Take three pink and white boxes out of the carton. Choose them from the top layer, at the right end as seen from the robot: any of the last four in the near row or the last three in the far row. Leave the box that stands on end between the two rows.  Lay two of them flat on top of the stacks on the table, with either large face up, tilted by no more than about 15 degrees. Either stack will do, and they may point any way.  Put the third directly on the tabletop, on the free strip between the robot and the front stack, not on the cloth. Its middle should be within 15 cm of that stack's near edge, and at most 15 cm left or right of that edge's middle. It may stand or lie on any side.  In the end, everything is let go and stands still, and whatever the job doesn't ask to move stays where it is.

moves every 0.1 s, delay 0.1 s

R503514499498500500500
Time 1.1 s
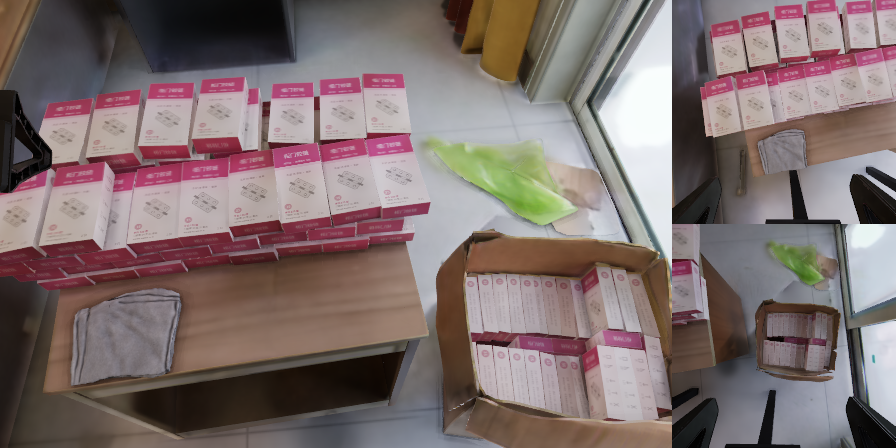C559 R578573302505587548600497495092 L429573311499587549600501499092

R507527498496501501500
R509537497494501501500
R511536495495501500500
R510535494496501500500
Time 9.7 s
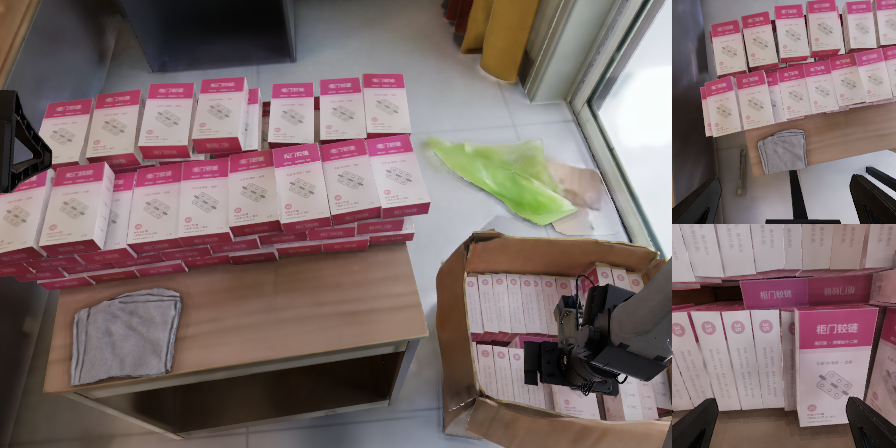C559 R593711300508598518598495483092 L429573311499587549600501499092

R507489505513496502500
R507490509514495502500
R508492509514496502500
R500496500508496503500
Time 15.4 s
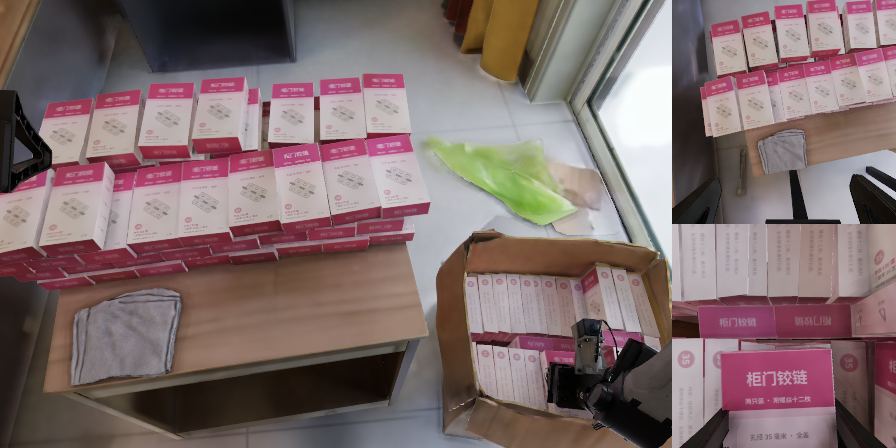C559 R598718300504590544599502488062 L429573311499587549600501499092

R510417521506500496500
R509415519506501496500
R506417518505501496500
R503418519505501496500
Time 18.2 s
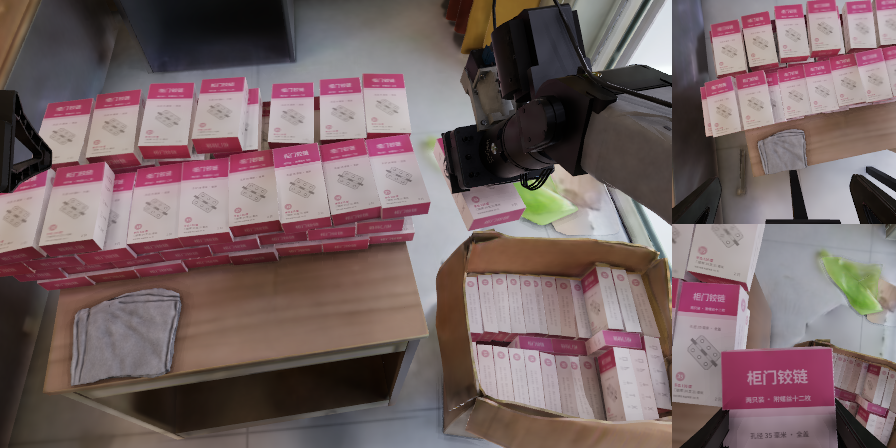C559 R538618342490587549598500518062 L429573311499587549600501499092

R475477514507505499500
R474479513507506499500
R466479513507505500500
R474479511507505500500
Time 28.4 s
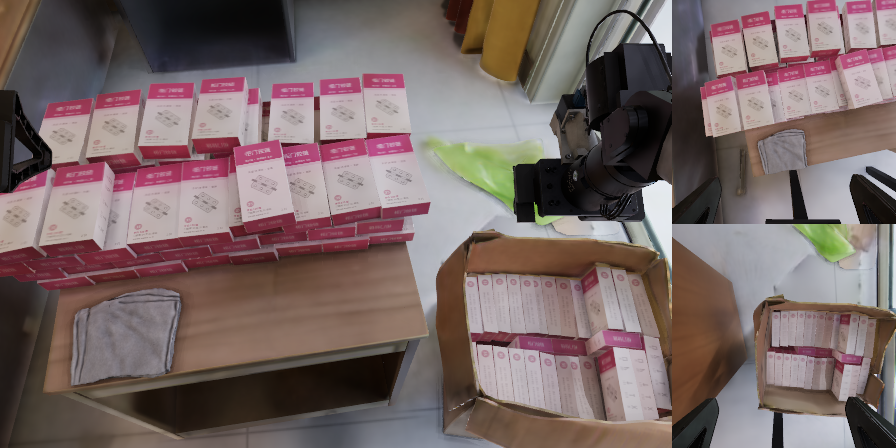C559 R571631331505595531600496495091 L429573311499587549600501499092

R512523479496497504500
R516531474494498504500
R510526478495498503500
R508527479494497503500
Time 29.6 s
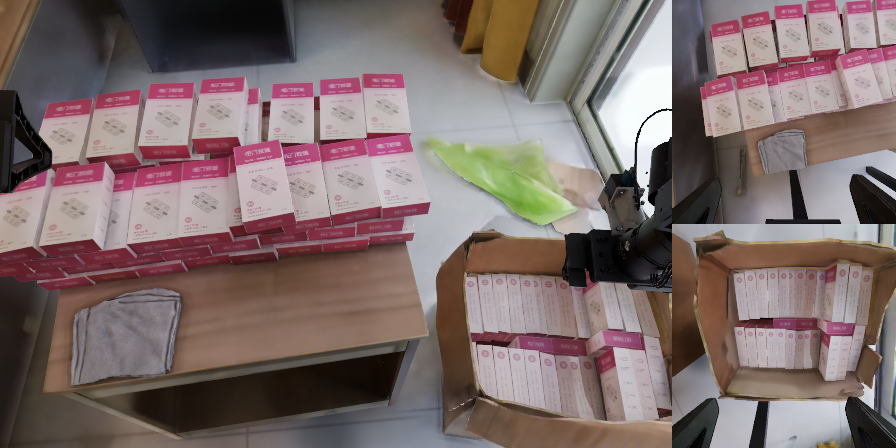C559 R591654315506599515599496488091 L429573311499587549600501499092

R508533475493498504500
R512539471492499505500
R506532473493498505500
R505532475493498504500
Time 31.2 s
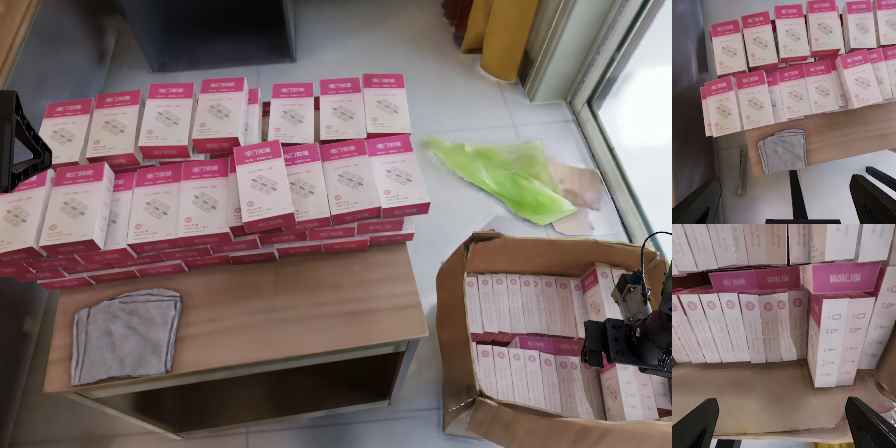C559 R607693297502600498598498483092 L429573311499587549600501499092

R499515496500497501500
R499514498501497501500
R498516496
R497515494499498502500
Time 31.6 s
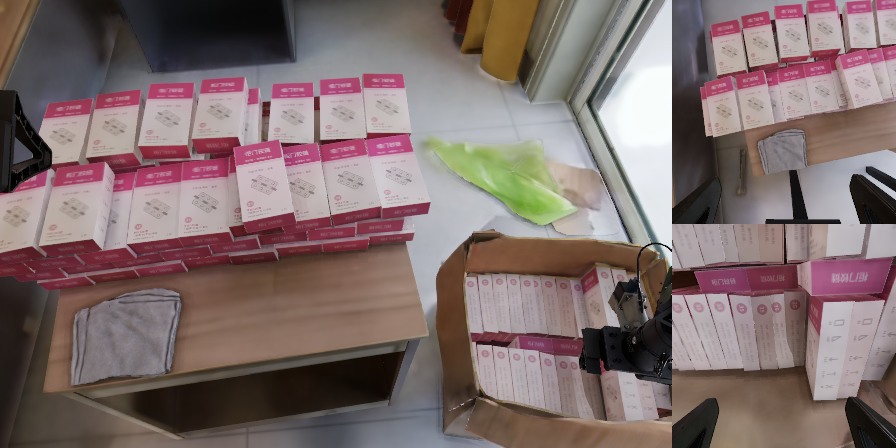C559 R608698297502600499599497484092 L429573311499587549600501499092

R497513494499498502500
R498512496
R498511496
R498511495
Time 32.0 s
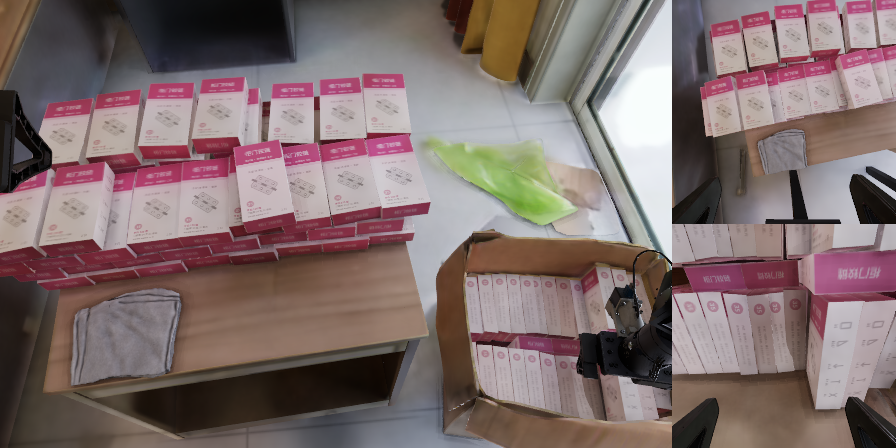C559 R608701297502600498599498484092 L429573311499587549600501499092

R497510495
R496507496500498502500
R496504496500498502500
R496503497
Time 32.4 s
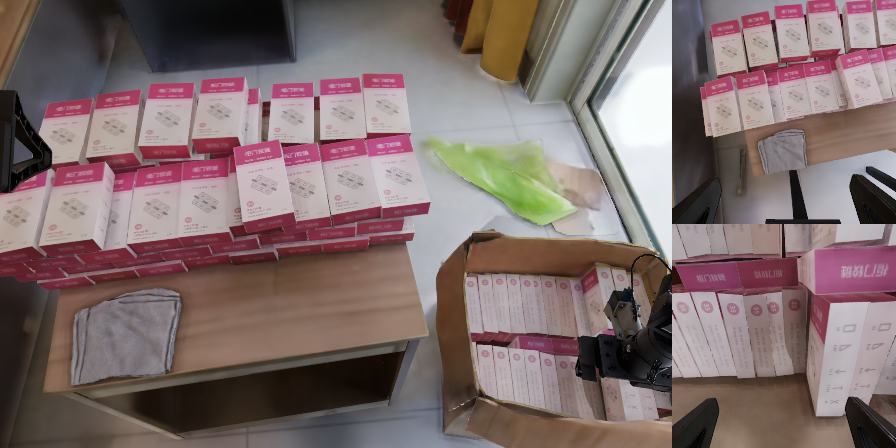C559 R608703296502600498599498484092 L429573311499587549600501499092

R496503497
R496503497
R496503496
R496502496
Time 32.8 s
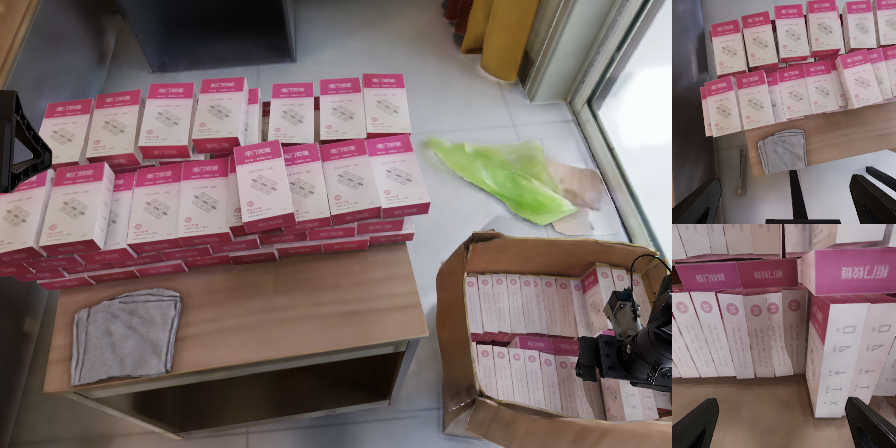C559 R608703296502600498599498485092 L429573311499587549600501499092

R496501497
R496501497
R496501497
R496501497
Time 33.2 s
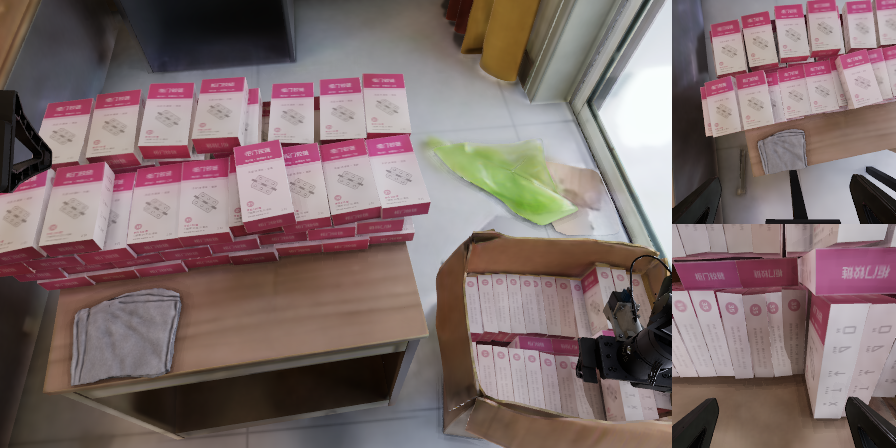C559 R608703296502600498599498485092 L429573311499587549600501499092

R496501498
R497501499
hold
hold
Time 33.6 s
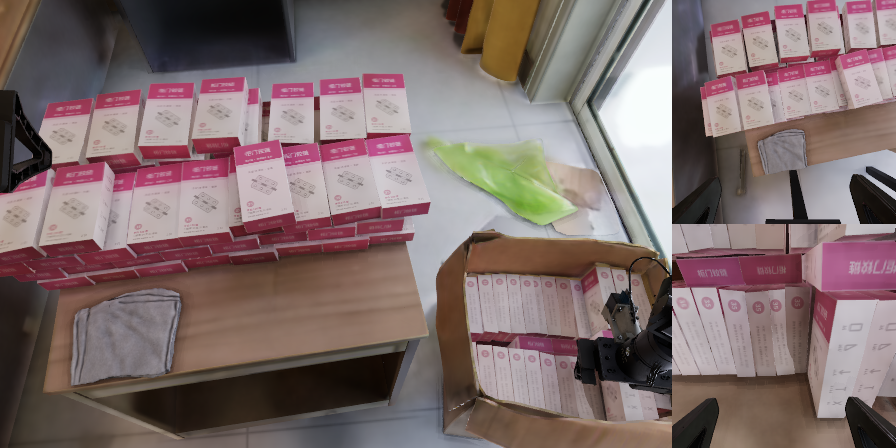C559 R608703296501600498599499485092 L429573311499587549600501499092

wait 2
R499509500
R499518499500499500500
R498522499
R501520502
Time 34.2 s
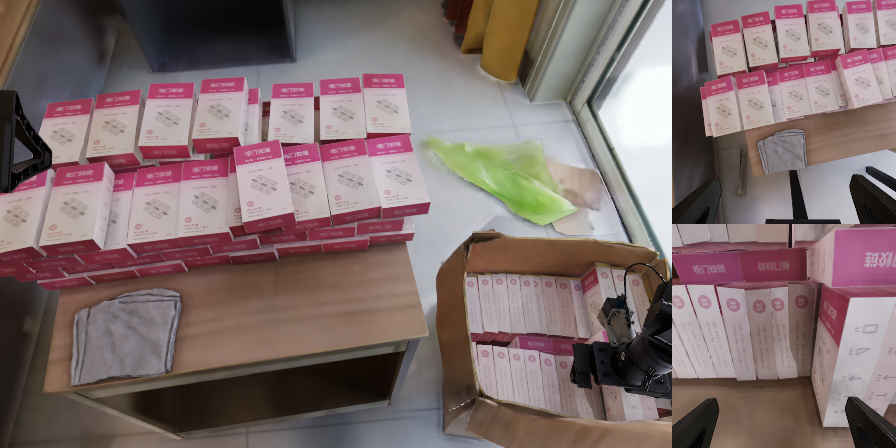C559 R606709293499600496599500485092 L429573311499587549600501499092

R503511507
R502506507503499498500
R494505508503499498500
R487505508
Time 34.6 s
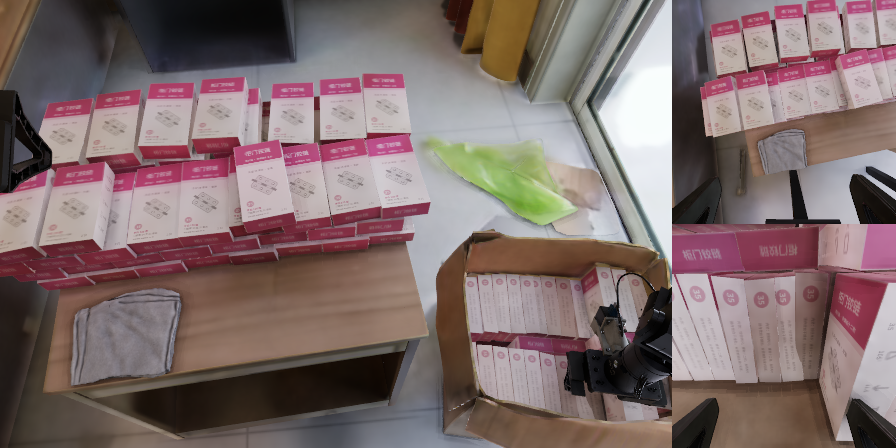C559 R605711293500600497599499485092 L429573311499587549600501499092

R479504509
R471503510
R465503510501499503500
R463502510502500504500
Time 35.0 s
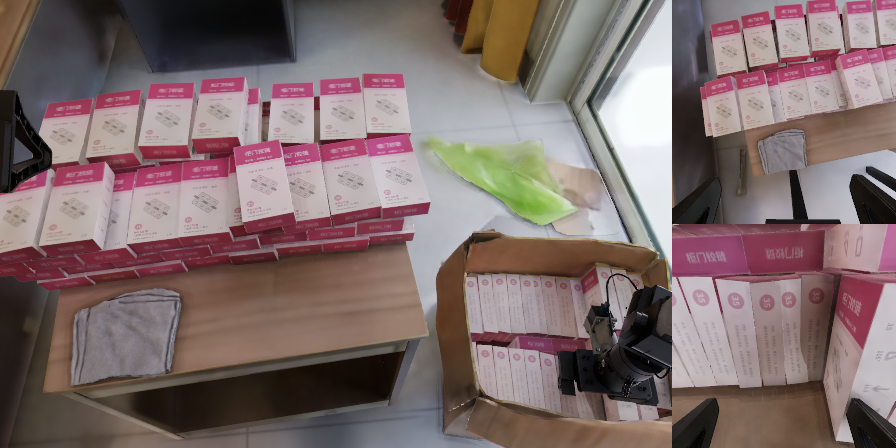C559 R599711294504600497599496487092 L429573311499587549600501499092

R469502509502501504500
R476500506
R485499505
R490499504
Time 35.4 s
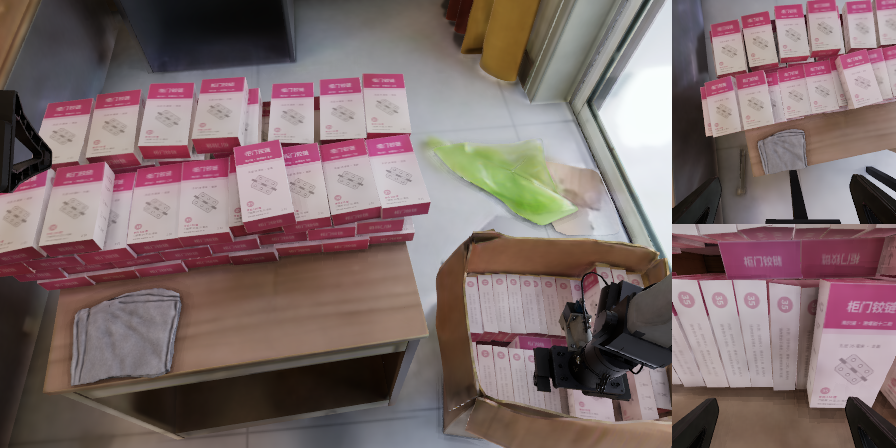C559 R592712295501600498599499487092 L429573311499587549600501499092

R504495507507501499500
R515491510514500498500
R521488511518499498500
R527484513520498497500
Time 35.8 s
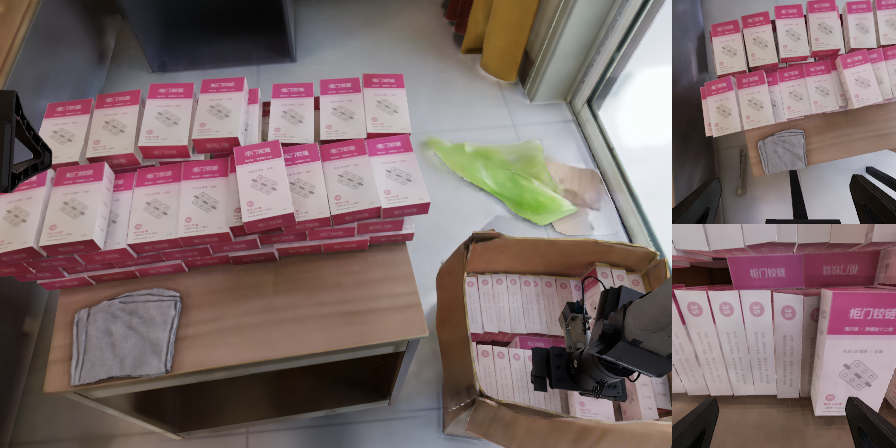C559 R594712296502600510599499485092 L429573311499587549600501499092

R520484514515497498500
R517486516514496498500
R519487519515496497500
R521488519516496497500
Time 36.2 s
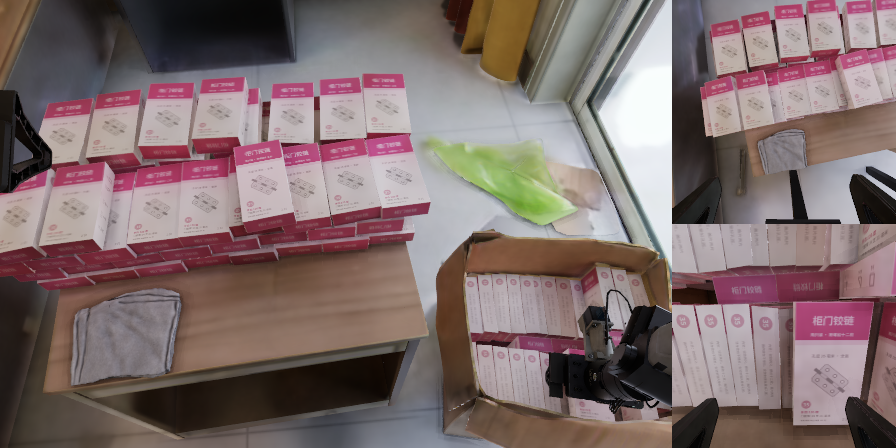C559 R600710298505597525599499485092 L429573311499587549600501499092

R513491512510497499500
R508495508508497500500
R507496508508497499500
R509498506508497499500
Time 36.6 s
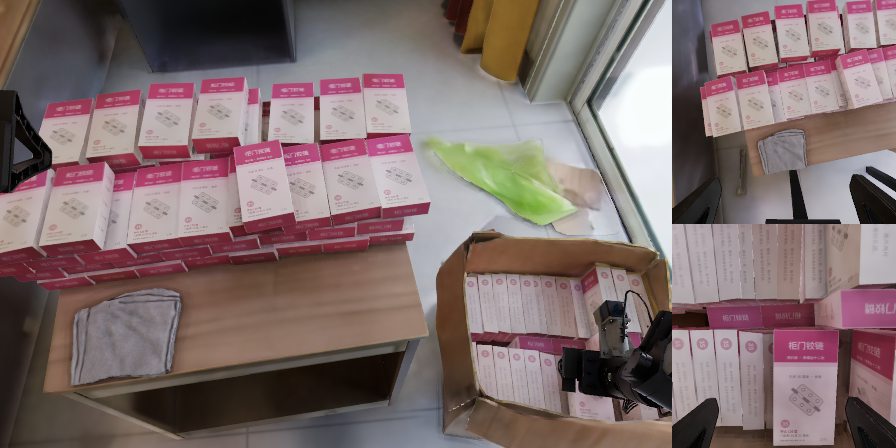C559 R606709301507592538599499486092 L429573311499587549600501499092

R506500503506498500500
R506501503506498500500
R506500505507498500500
R504500503505498500500
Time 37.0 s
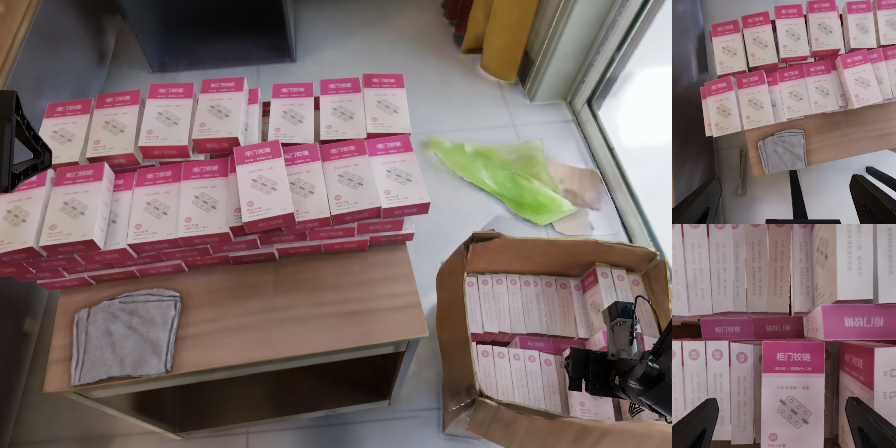C559 R608709302507590543599499486092 L429573311499587549600501499092

R502499503503498500500
R501498504
R501498503
R502498503
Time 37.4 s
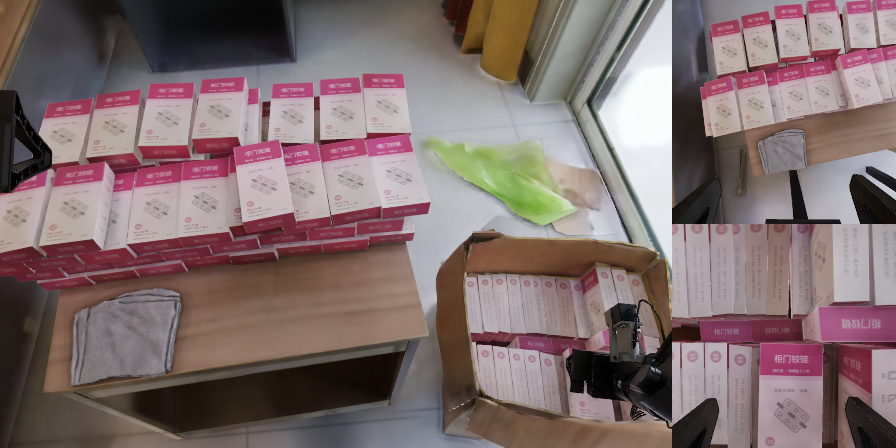C559 R608709302506589544599500487092 L429573311499587549600501499092

R502499503
R502499503
R502499502
R502499502
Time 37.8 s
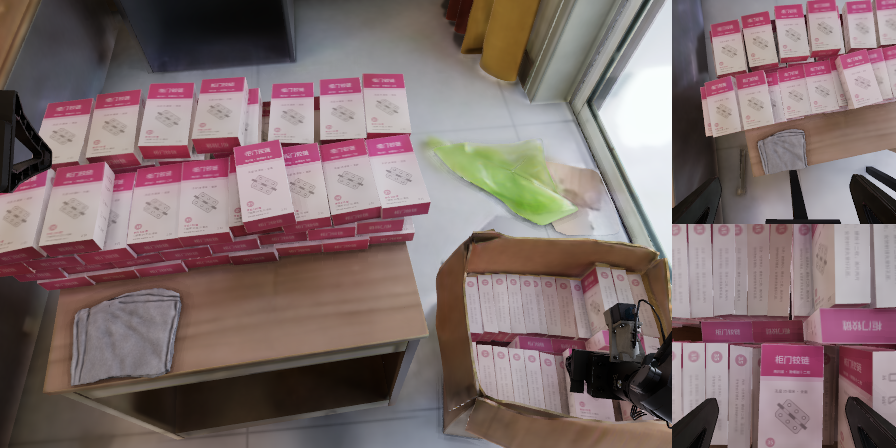C559 R608709302506589545599500488092 L429573311499587549600501499092

R502499502
R502499502
R502499502
R502499502
R502499502
R502499502
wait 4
R500512501500502500500
R500522501500504500500
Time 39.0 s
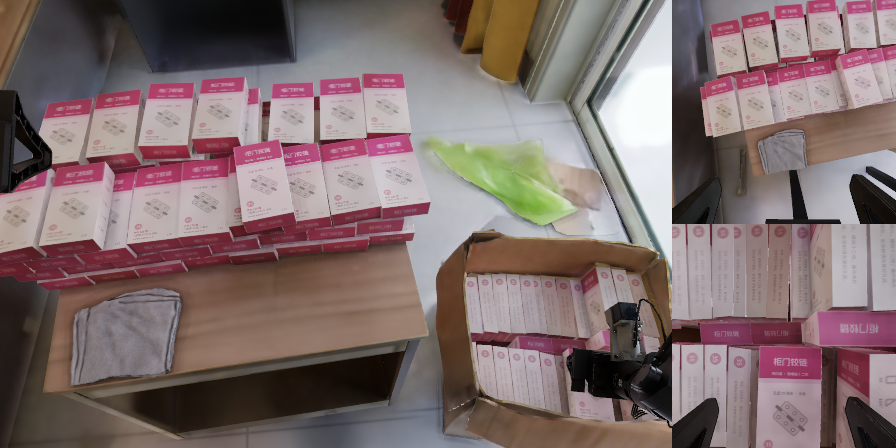C559 R609710303507588547599498488092 L429573311499587549600501499092

R498528498499504501500
R494527494497504502500
R497522496498503501500
R499518498498503500500
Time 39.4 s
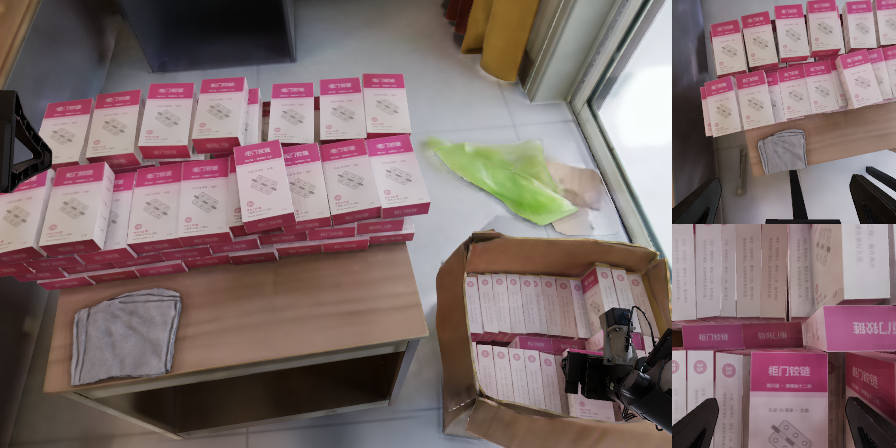C559 R609717303507588547599499486092 L429573311499587549600501499092

R499516497498503500500
R498513496498503500500
R498512496498502500500
R498512496
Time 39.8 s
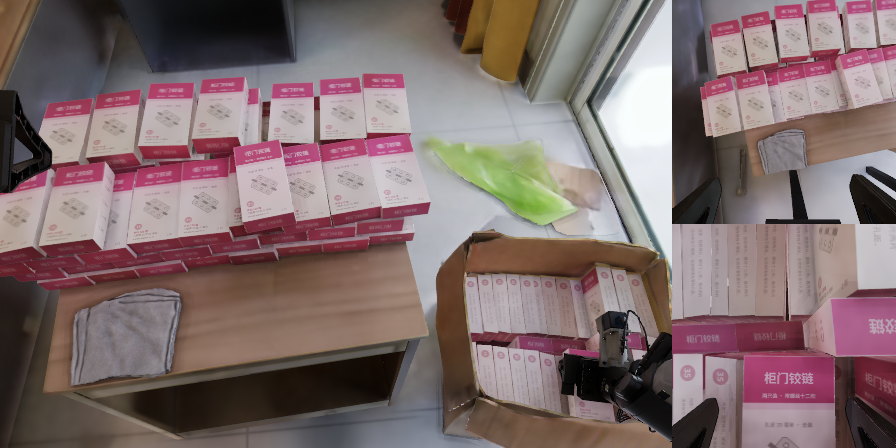C559 R609721303507588547599500485092 L429573311499587549600501499092

R498513497
R497514497
R497511496
R498507497498502500495
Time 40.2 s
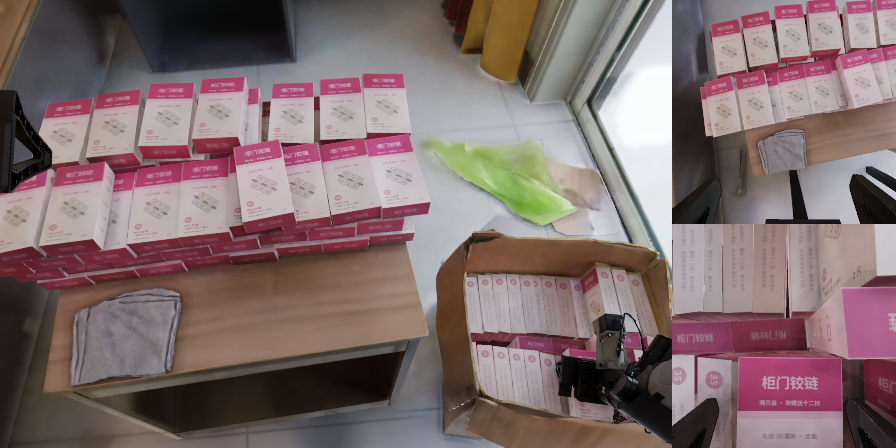C559 R609724303507588546599500485091 L429573311499587549600501499092

R498505497498502500495
R498504497498502500490
R498504497498502500490
R498504497498502500490
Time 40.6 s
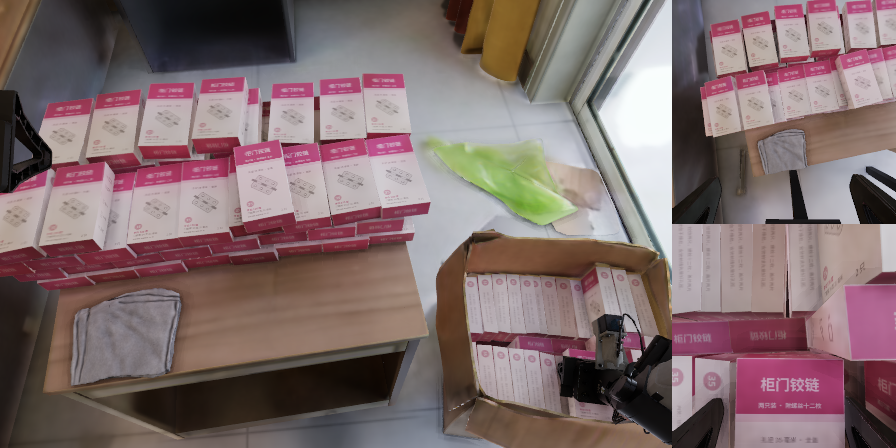C559 R609724303507588546599500485078 L429573311499587549600501499092

R498504497498502500490
R498503498499501500490
R498501499499500500490
R497501500500500500490
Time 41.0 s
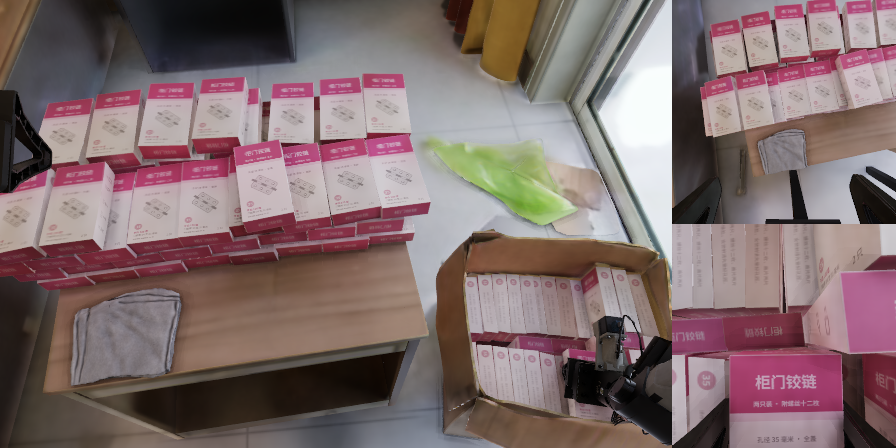C559 R609725302509589545598499483066 L429573311499587549600501499092

R496500500500499501490
R495500500500499501490
R496500499500499501490
R496500499500499501495
